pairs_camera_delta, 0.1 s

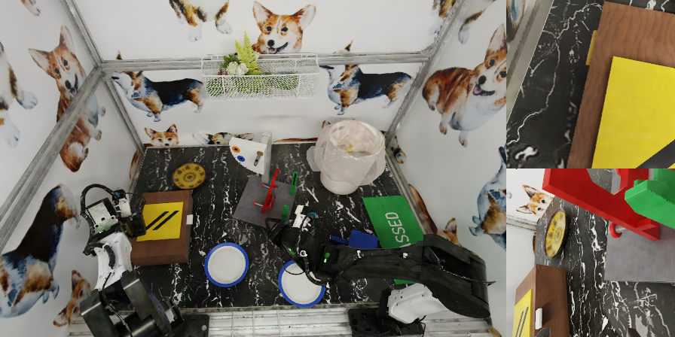R 61 176 824, -45 -35 82, 58 58 57, 41. L -388 178 855, -16 1 99, 96 -23 15, 0. Camera 894, -1 -63 -77

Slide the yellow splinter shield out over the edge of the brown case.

R: position x=-33 y=-2 z=-5 rotation rx=-1.1 ry=-2.9 rz=+4.5 grip=+1 | L: position x=-6 y=-6 z=-2 rotation rx=+1.0 ry=-0.8 rz=+0.7
